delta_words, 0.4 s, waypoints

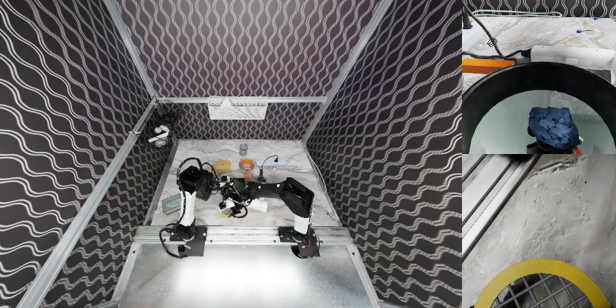R -34 851 252, -59 74 -32, -50 -2 87, 80. L 12 842 403, 99 14 9, 9 1 -100, 70. Camera 887, -1 78 63, 100 1 0

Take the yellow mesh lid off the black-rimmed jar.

R right 4 down 22 near 4 tipright 2 close 11 L right 0 close 10
